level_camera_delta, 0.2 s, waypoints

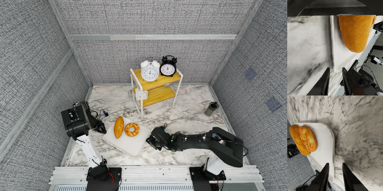R 34 854 304, -56 78 28, 69 63 -36, 32. L -282 847 370, 57 76 -33, 67 -65 -35, 31. Camera 880, 0 77 64, 100 0 0

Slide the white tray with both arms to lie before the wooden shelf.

R493501507501502502499 L501505504502499500501
